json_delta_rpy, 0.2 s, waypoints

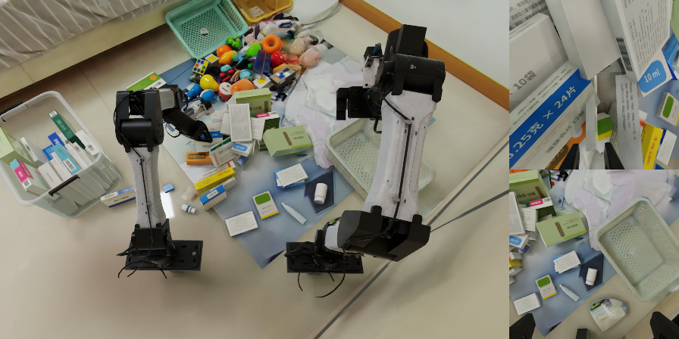R 277 -274 471, 48 -2 -88, -1 -100 1, 95. L 432 152 114, -2 -57 -82, -54 -69 49, 22. Camera -165 -33 998, 47 1 -88, 2 -100 0

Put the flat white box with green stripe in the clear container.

{"left": {"position": {"x": 5.1, "y": -4.9, "z": -15.0}, "rotation": {"roll": 0.1, "pitch": -0.5, "yaw": -0.2}, "grip": 0.24}}
